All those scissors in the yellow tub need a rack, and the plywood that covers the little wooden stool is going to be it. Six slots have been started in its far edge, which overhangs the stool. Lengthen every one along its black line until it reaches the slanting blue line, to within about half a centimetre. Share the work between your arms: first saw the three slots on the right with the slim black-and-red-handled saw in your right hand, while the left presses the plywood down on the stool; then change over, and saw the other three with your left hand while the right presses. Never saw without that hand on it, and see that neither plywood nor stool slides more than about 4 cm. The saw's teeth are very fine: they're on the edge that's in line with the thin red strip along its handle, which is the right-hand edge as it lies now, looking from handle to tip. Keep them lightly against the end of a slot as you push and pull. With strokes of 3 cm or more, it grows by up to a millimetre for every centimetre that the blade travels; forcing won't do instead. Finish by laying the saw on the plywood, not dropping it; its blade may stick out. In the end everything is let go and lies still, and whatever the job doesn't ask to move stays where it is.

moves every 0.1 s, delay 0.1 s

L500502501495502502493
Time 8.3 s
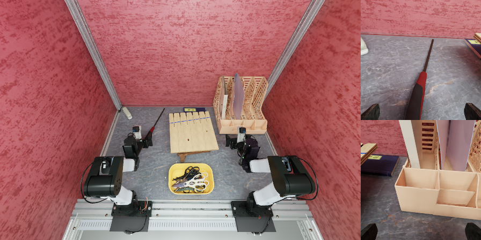C551 R586693379489529595599498512092 L444693379512530594599489491093

L501505503491503503493
L502505506485506506485
L502504508482508508489
L502508506478509509484
L503515501475510509489
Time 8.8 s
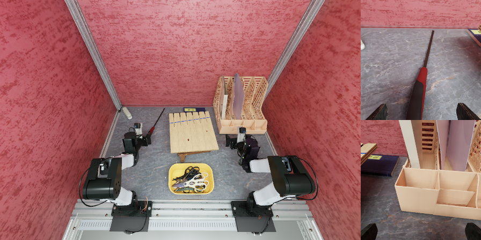C551 R586693379489529595599498512092 L444694383514545588599493488072

L503521498472511509487
L503523496472510509492
L502523494477508507495
L502523491478508506500
L503521492478508506500
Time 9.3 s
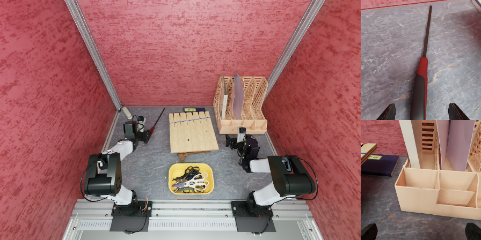C551 R586693379489529595599498512092 L444697385516566574598498480059

L503515496481508505500
L503511497483507505500
L502512495484507505500
L501510494487505504500
L501508494491504503500
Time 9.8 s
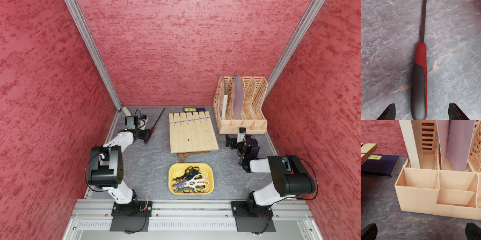C551 R586693379489529595599498512092 L444701386517580557597499474059

L501506494495502502500
L501503497497502502500
L502502499
L502501500
L502501501
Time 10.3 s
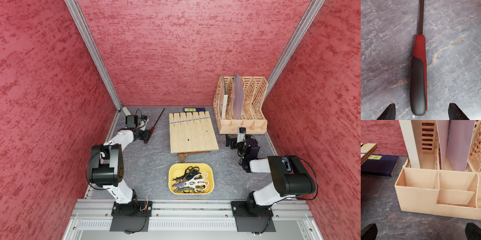C551 R586693379489529595599498512092 L444702384516583553596499473059

hold
hold
hold
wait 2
L500509510
L501518520
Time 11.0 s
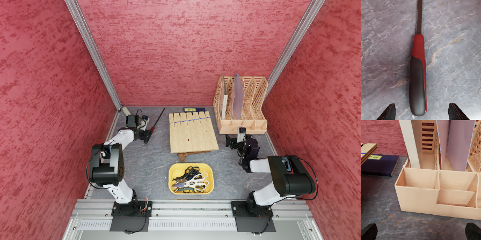C551 R586693379489529595599498512092 L445702384516583553596499472059

L502526526
L503525526
L503518524504499500500
L503511523505498499500
L502508521505498499500
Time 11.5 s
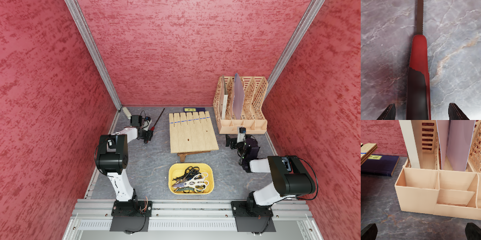C551 R586693379489529595599498512092 L446714391516586549596499471059

L502506518504498499500
L501505515504498499500
L501505512503498499500
L501503509503498499500
L501503509503498499500
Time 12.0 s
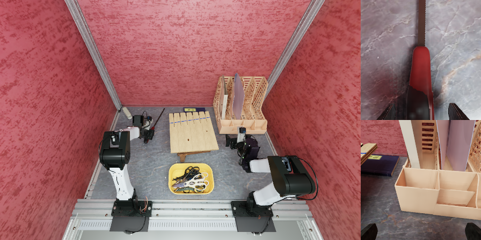C551 R586693379489529595599498512092 L446718395516585551596500470059

L501503509503498499500
L501505510502498499500
L500504509502498499500
L500501507502498499500
L500501504
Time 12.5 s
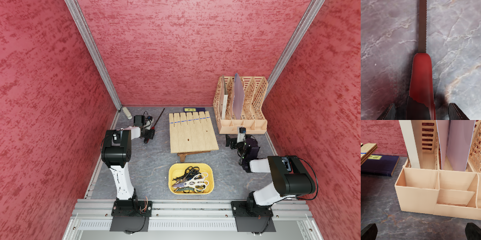C551 R586693379489529595599498512092 L447719397516584552596500470059

L500500503
L500500503
L500500503
L500500502
hold
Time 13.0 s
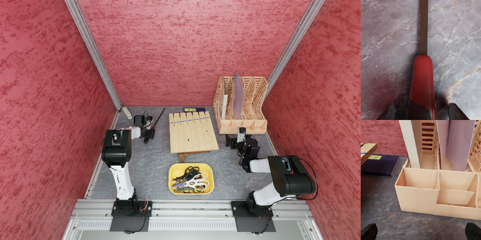C551 R586693379489529595599498512092 L447719398516584552596500472059

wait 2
L500502499
L500502498
L500502498
L500502498
L500502498499500500460
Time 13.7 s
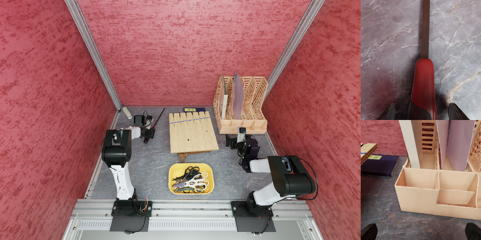C551 R586693379489529595599498512092 L447719399516583553596500472059

L500502498499500500460
L500502498499500500460
L500502498499500500471
L500502498499500500471
L500502498499500500471
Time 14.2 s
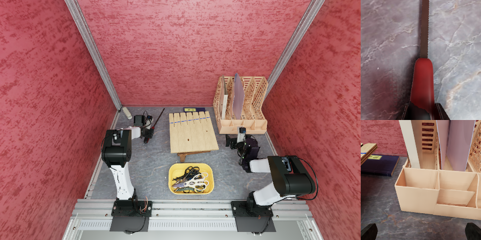C551 R586693379489529595599498512092 L447719399516583553596500472029

L500490498
L500479498
L502461495501500499490
L503443492502500499490
L505427491505500498490
L506416495508500498490
L506413497509500498490
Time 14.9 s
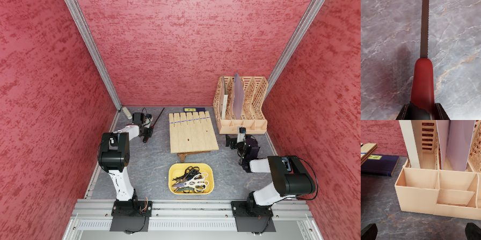C551 R586693379489529595599498512092 L448709395516584551596499472029

L506415496508500498490
L506422493507500498490
L505428491506500498490
L504447492505500498490
L502463494504500498490
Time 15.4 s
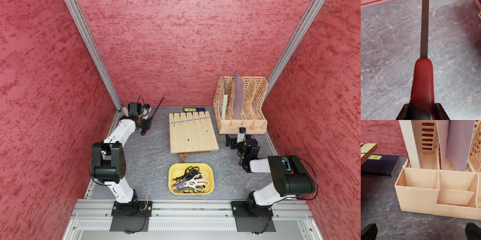C551 R586693379489529595599498512092 L449683393517580557596499472029

L501476496503501499490
L502479499504501499490
L502476502505501499490
L502475503506501499490
L502476504506501499490
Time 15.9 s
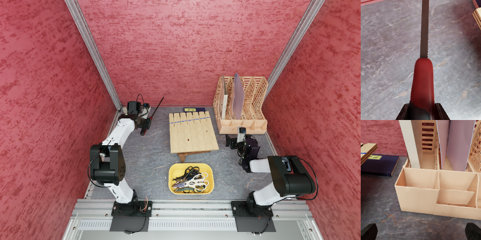C551 R586693379489529595599498512092 L449682392517581556596499473029

L502480503506501499490
L501488502504501499490
L501497501
L500501501
L500502502
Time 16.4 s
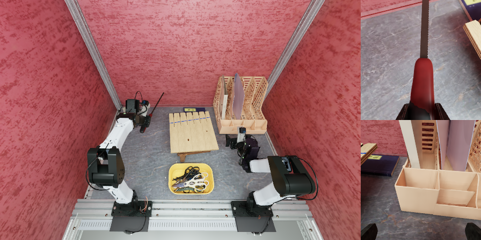C551 R586693379489529595599498512092 L450677392518578559596499472029

L499502502
L499502502
L499502502
L499502501
L499503501
L499503500
L500503500
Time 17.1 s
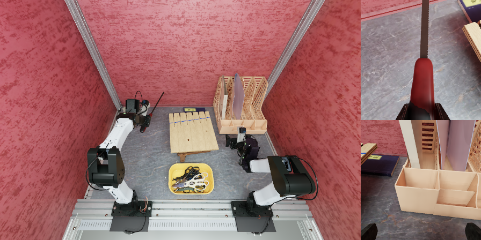C551 R586693379489529595599498512092 L450676393518578560596499472029

L500504499
L500504499
L514502496498498500490
L529500493498497500490
L535498492498496500490
L538496490498495501490
L533494490498492501490
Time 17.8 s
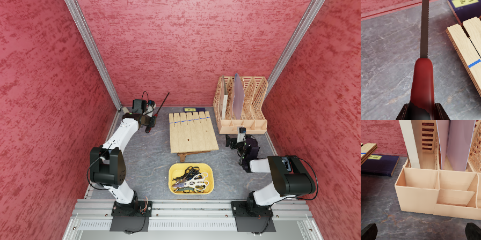C551 R586693379489529595599498512092 L462676391521578559595498469029

L533492489498490501490
L522490492498491501490
L522489494499490501490
L524491494499490502490
L531494493498489503490
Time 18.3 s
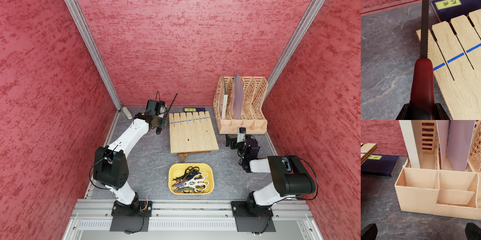C551 R586693379489529595599498512092 L475674388519578559596497473029

L526499493497491502490
L524502494497491503490
L522504494497490503490
L528503495497489504490
L524502494498491503490
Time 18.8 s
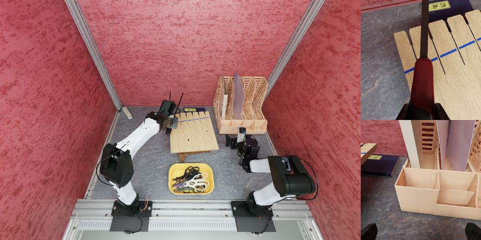C551 R586693379489529595599498512092 L490673386516579559597497477029

L524503494498491503490
L522504494497490504490
L528504496498489504490
L522505495498491504490
L522507492498491504490
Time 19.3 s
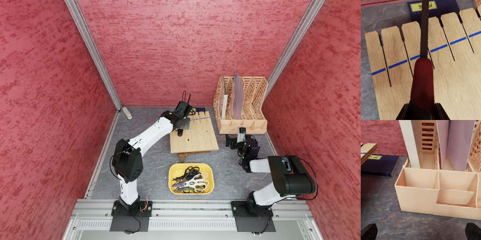C551 R586693379489529595599498512092 L508673383514580558598496481029

L521508494498490505490
L528508496498489505490
L520508495498491505490
L520510492498491506490
L519510492498490506490
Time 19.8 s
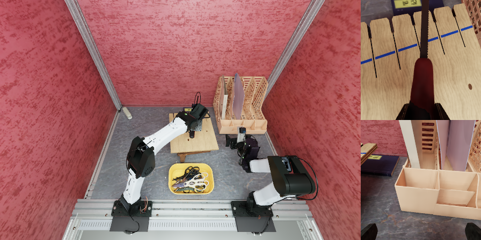C551 R586693379489529595599498512092 L522676381512582556599496486029

L526509494499490506490
L518509493499492506490
L516514491498492507490
L512516493498491508490
L513516496499491507490
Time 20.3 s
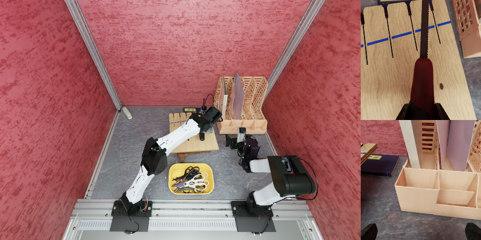C551 R586693379489529595599498512092 L536677380510582556599494491029

L508517494498492508490
L497521492498494509490
L489520494499495509490
L484520496499495509490
L487511499501495506490
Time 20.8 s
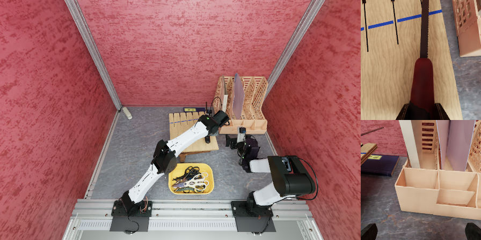C551 R586693379489529595599498512092 L541686378505584553600498494029

L491500502504496503490
L492500502504496503490
L491500501504497503490
L490500499502497503490
L489502498502497504490
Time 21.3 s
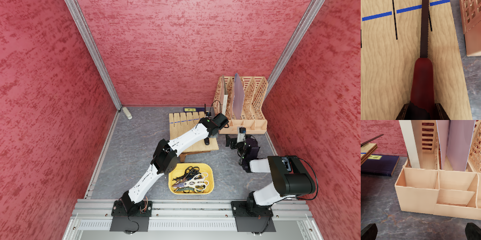C551 R586693379489529595599498512092 L541689379504584554600498495029

L489502498501497504490
L489502498501497505490
L489502498501497505490
L489502498501497505490
L489502498501497505490
L489502498501497505490
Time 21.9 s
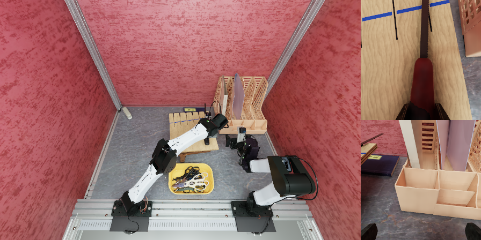C551 R586693379489529595599498512092 L541689379505583555600497496029

L490502498501498505490
L490502498500498505490
L491503498499499505490
L491503498499499504490
L493503498499500504490
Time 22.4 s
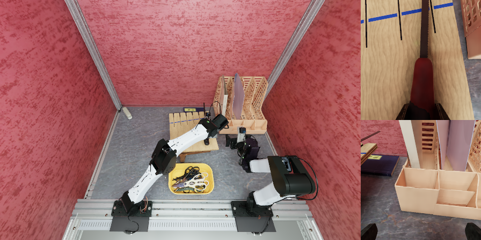C551 R586693379489529595599498512092 L540689379502582557600499498029

L495502498499500503490
L497502498
L498502498
L499502498
L499502498
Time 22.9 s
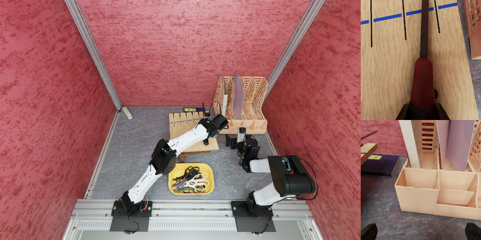C551 R586693379489529595599498512092 L539689379501582557600500499029

L499502498
L500502499
L501502499
L501502499
L501502500
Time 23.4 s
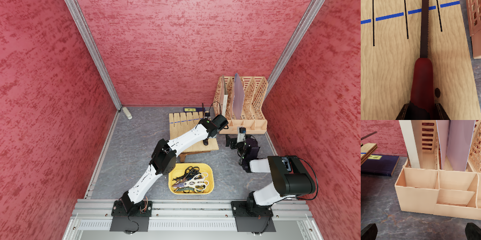C551 R586693379489529595599498512092 L539689379500582557600501499029

L502502500
L502501500
L502501500
L502501501499500499528
L502500501499500499528
L503486497500500499525
L507472496501500497500
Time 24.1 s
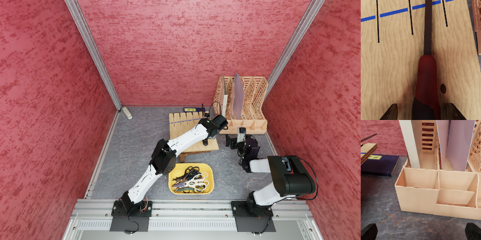C551 R586693379489529595599498512092 L537689378497584555600505498056

L501464492500497493495
L494463487497493491494
L483481481493488488485
L479484482492484483488
L475489483492480479483
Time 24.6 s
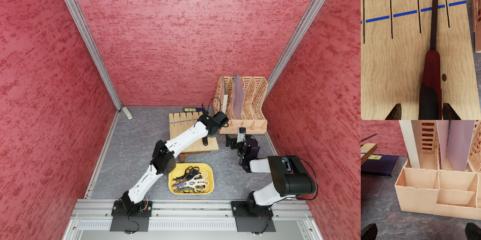C551 R586693379489529595599498512092 L534683373496587550600503503044

L480485490495478475489
L483485495496477473485
L488486495496477473490
L491486495496477473488
L492485495495477474492
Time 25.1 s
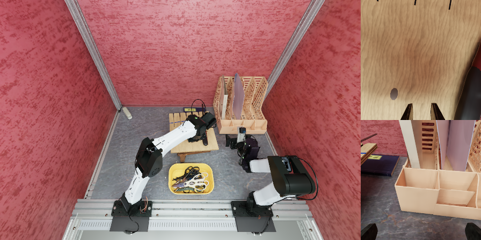C551 R586693379489529595599498512092 L521685366500593537595489528020

L493483495495477474491
L493482496495477474495
R492489496495501500493 L493481495495477475495
R485478492490502500493 L494480496494477475500
R476467489487503500486 L497480497495479477500
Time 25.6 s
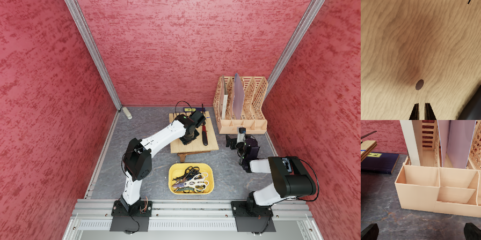C551 R585693378489532594599498512088 L514684363510595529580475554007

R473466489484504500490 L498481498495481478500
R477483485478506499495 L500482498496483480500
R477501481473508498491 L500487498497485482494
R474506479473508497491 L500491499497486483494
R471503478475508497495 L500494499498487484500
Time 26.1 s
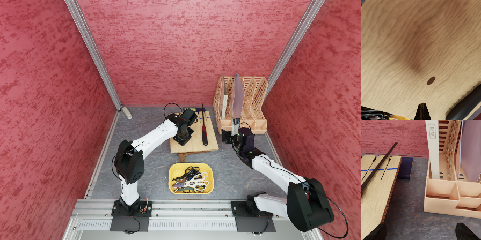C551 R569677375489547588599500513068 L509683360521595523561469573000

R485503483482508497500 L503492502500490486500
R485504485483509497493 L506496504502493489500
R481506484482509497493 L508500506503495490500
R468499485482507498500 L507507506504496491500
R478497488487506498500 L507502506504497492500
